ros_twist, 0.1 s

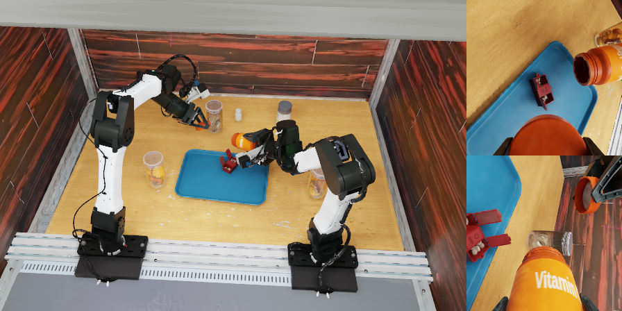R 331 -80 147, 58 72 -37, 31 22 93, 54. L 391 77 165, -2 -73 -68, -67 -49 55, 53. Camera -606 -72 1093, 68 3 -73, 5 -100 1

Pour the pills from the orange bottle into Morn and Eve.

right_twist: {linear: {x: 0.044, y: 0.051, z: 0.050}, angular: {x: 0.13, y: -0.03, z: 0.19}}
right_gripper: {position: 0.043}
left_twist: {linear: {x: 0.035, y: 0.028, z: 0.042}, angular: {x: -0.31, y: 0.40, z: 0.43}}
left_gripper: {position: 0.042}
